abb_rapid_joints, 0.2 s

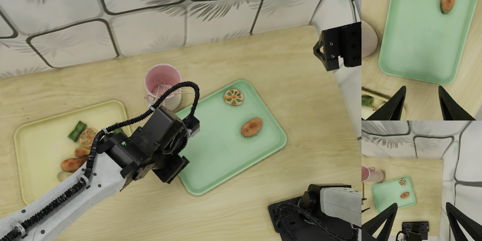R joints -14 78 99 -83 -5 -12, 282 -371 305, 48 -2 -88, -1 -100 2, 94. L joints -56 101 70 -38 9 3, 201 -21 72, 7 -37 -93, -88 -47 12, 61. Camera 57 -3 797, 30 -8 -95, -25 -97 0
T_ROB_R: MoveAbsJ [-13.7,78.0,98.9,-82.8,-5.5,-11.6], vmax, fine, tool0;
T_ROB_R: g_MoveTo 93.9;
T_ROB_L: MoveAbsJ [-55.8,101.4,69.7,-38.0,8.9,3.2], vmax, fine, tool0;
T_ROB_L: g_MoveTo 60.5;

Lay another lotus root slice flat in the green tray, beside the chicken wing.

T_ROB_R: g_MoveTo 94.0;
T_ROB_L: MoveAbsJ [-51.4,96.8,66.4,-46.1,14.7,16.6], vmax, fine, tool0;
T_ROB_L: g_MoveTo 65.0;
